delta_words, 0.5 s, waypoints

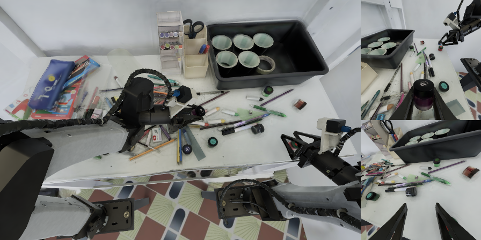R 360 485 158, -36 46 81, 93 24 28, 55. L 61 448 217, 94 27 18, 19 -2 -98, 32. Camera 564, 3 92 40, 100 -3 0

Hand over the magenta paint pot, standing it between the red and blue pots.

R left 131 up 58 away 44 tipnear 38 ccw 18 tipleft 14 open 1 L right 0 close 7
